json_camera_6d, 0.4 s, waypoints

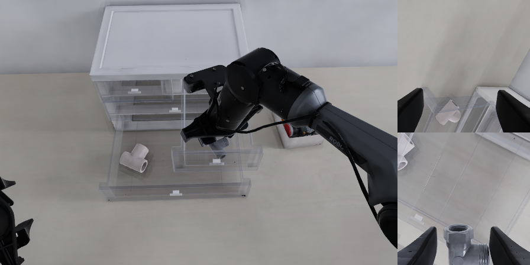R 30 5 615, -20 39 90, 88 -34 34, 46. L -321 127 526, -10 -5 99, -38 -92 -9, 67. Camera 697, 0 -56 -83
{"right": {"position": [0.030, 0.005, 0.615], "rotation": [-0.439, -0.855, 0.275, 0.876, -0.339, 0.344], "gripper": 0.046}, "left": {"position": [-0.321, 0.127, 0.526], "rotation": [-0.919, 0.386, -0.074, -0.380, -0.921, -0.088], "gripper": 0.067}}

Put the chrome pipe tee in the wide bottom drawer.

{"right": {"position": [0.024, 0.008, 0.625], "rotation": [-0.448, -0.849, 0.282, 0.874, -0.349, 0.340], "gripper": 0.047}, "left": {"position": [-0.321, 0.128, 0.526], "rotation": [-0.920, 0.385, -0.075, -0.379, -0.921, -0.087], "gripper": 0.067}}
